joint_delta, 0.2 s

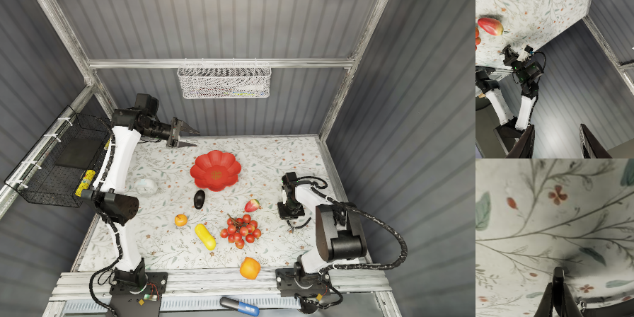R joints 4 88 47 -48 1 3, 233 -284 23, -1 0 -100, 4 -100 0, 10. L joints -10 118 141 -83 60 -89, 396 84 364, 9 -89 -44, 84 -17 51, 42. Camera -129 -63 893, 63 -1 -78, -2 -100 -1

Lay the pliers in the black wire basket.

R493376483510431366490 L500500500502500500501
